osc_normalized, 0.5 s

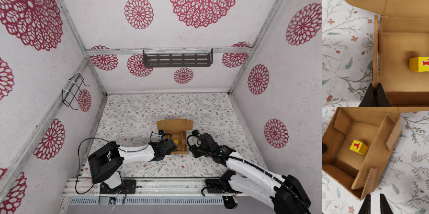R 195 -135 76, 41 44 -80, 39 -88 -28, 15. L 225 41 48, 57 -11 -81, -4 -99 11, 8. Camera -126 41 891, 63 1 -78, -1 -100 -2

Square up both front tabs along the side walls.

[-0.010, 0.036, 0.007, 0.009, 0.095, -0.384, 0.65, 0.004, 0.000, 0.001, 0.000, 0.000, 0.000, 0.91]
